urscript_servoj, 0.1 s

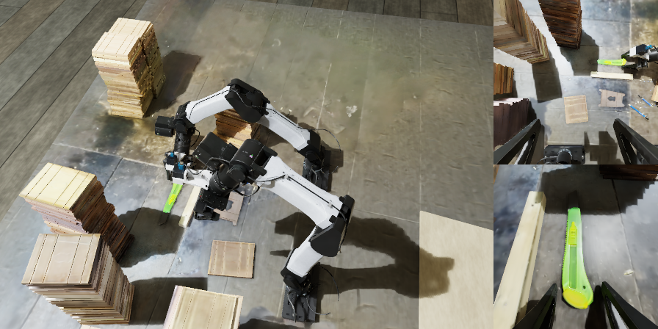R joints 3 141 108 -52 -44 -84, 474 -85 17, 2 70 -71, 100 -2 1, 61. L joints -15 76 98 -83 -8 -14, 278 176 324, 50 0 -87, 0 -100 0, 95. Camera 55 705 1193, 13 -60 -79, -98 -20 0
servoj([0.0566, 2.4690, 1.8838, -0.9020, -0.7702, -1.4667]) # right
rq_move(90) # right
servoj([-0.2695, 1.3349, 1.7183, -1.4476, -0.1315, -0.2390]) # left
rq_move(0) # left

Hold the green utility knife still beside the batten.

servoj([0.0535, 2.4778, 1.8838, -0.9033, -0.7652, -1.4715]) # right
rq_move(88) # right
